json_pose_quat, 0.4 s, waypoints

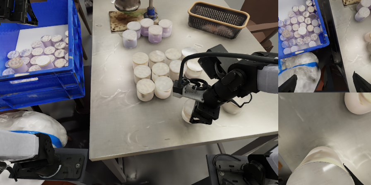R 176 -148 50, 6 29 -96, 95 -32 -4, 65. L 276 343 313, 51 1 -86, -1 -100 -2, 92. Camera -95 9 565, 55 5 -83, 5 -100 -3
{"right": {"position": [0.176, -0.148, 0.050], "rotation": [0.101, -0.806, -0.573, -0.109], "gripper": 0.065}, "left": {"position": [0.276, 0.343, 0.313], "rotation": [0.007, -0.965, 0.007, -0.262], "gripper": 0.092}}

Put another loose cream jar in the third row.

{"right": {"position": [0.189, -0.140, 0.110], "rotation": [0.097, -0.805, -0.570, -0.131], "gripper": 0.058}, "left": {"rotation": [0.007, -0.965, 0.007, -0.263]}}
